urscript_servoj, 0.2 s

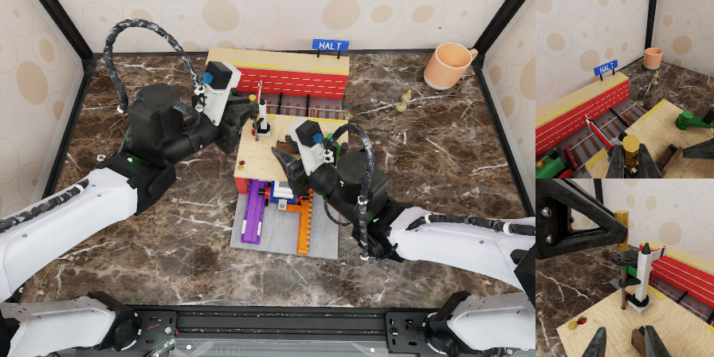R joints 44 89 32 47 2 -1, 319 -10 172, 73 65 -19, 67 -74 1, 33. L joints -26 82 47 20 19 6, 372 56 232, 66 -71 -25, -73 -68 -1, 12. Camera -3 5 702, 43 3 -90, 1 -100 -3
servoj([0.7758, 1.5462, 0.5540, 0.8208, 0.0294, -0.0126]) # right
rq_move(165) # right
servoj([-0.4616, 1.4323, 0.8156, 0.3538, 0.3397, 0.0980]) # left
rq_move(221) # left

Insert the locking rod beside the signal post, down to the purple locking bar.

rq_move(162) # right
servoj([-0.4624, 1.4463, 0.7995, 0.3826, 0.3442, 0.0946]) # left
rq_move(255) # left
